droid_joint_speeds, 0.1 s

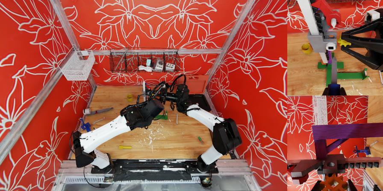R joints 25 94 66 23 -50 88, 367 4 306, 27 96 -4, -3 -4 -100, 32. L joints -61 84 89 -51 -46 -34, 277 40 316, 86 -9 -51, -12 -99 -3, 15. Camera -138 59 881, 65 1 -76, 0 -100 -1

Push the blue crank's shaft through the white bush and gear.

[0.00, 0.00, 0.00, 0.00, 0.00, 0.00, 1.00, 0.00, 0.00, 0.00, 0.00, 0.00, 0.00, 1.00]
